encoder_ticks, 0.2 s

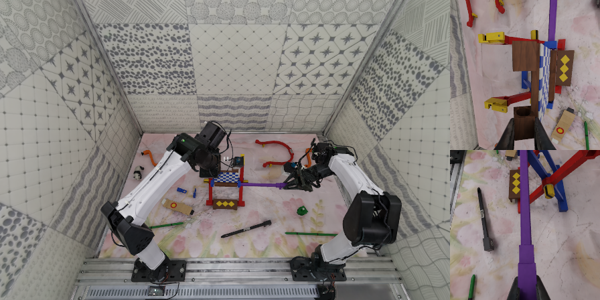R joints -3 92 76 -78 -44 -93, 279 -203 169, -2 70 -72, 100 -3 -5, 16. L joints -39 94 107 -77 -2 57, 295 84 277, 36 -26 -90, -93 3 -38, 21. Camera -118 57 881, 64 -1 -77, 0 -100 0
2009,3099,2915,1162,1544,987,16,1609,3119,3266,1174,2026,2694,21

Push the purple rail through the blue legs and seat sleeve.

2022,3096,2912,1175,1542,1008,0,1609,3119,3266,1174,2026,2694,0
